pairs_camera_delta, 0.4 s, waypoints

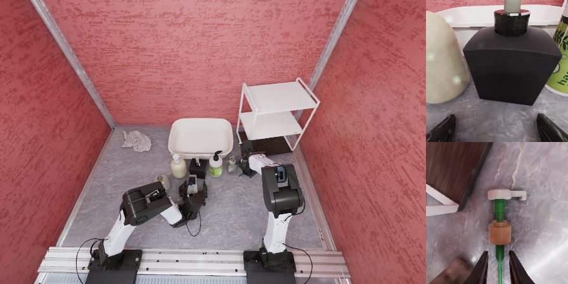R 183 144 1007, 11 29 95, 63 72 -29, 24. L -95 211 967, 1 -57 82, 100 1 0, 91. Camera 898, 0 -64 -77

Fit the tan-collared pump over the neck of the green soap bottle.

R: position x=+2 y=+6 z=+10 rotation rx=-0.6 ry=+0.7 rz=+0.1 grip=-1 | L: position x=+13 y=-10 z=-35 rotation rx=+2.5 ry=+2.7 rz=-0.3 grip=+1
